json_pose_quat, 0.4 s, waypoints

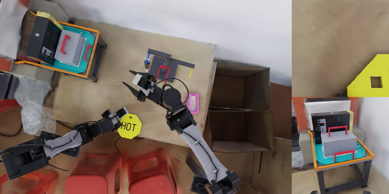R 381 117 302, 26 96 -10, 96 -26 0, 45. L 233 135 13, 54 -48 -69, -65 -76 3, 0. Camera 290 26 1010, 6 2 -100, 28 -96 0
{"right": {"position": [0.381, 0.117, 0.302], "rotation": [0.407, -0.590, -0.450, -0.532], "gripper": 0.045}, "left": {"position": [0.233, 0.135, 0.013], "rotation": [0.148, 0.864, -0.312, 0.367], "gripper": 0.000}}

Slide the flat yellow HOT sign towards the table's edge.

{"right": {"rotation": [0.407, -0.590, -0.451, -0.532], "gripper": 0.044}, "left": {"position": [0.221, 0.132, 0.009], "rotation": [0.127, 0.872, -0.309, 0.357]}}
